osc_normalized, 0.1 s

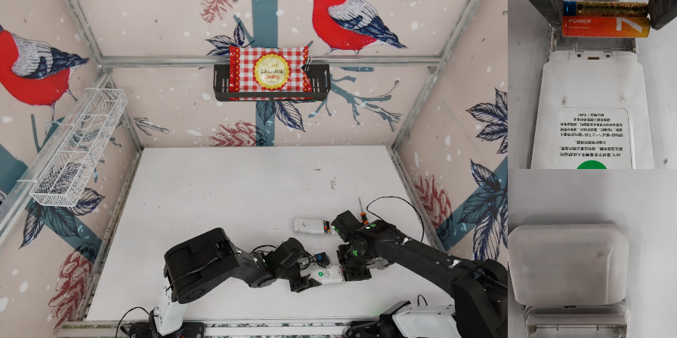R 167 -221 40, 0 0 -100, -100 -8 0, 44. L 165 -127 17, 6 -79 -60, -100 -8 1, 54. Camera -126 70 885, 64 -1 -77, -1 -100 0

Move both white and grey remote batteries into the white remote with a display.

[-0.001, -0.002, -0.013, 0.000, 0.000, 0.000, 0.15, 0.000, 0.000, 0.000, 0.000, 0.000, 0.000, 0.10]
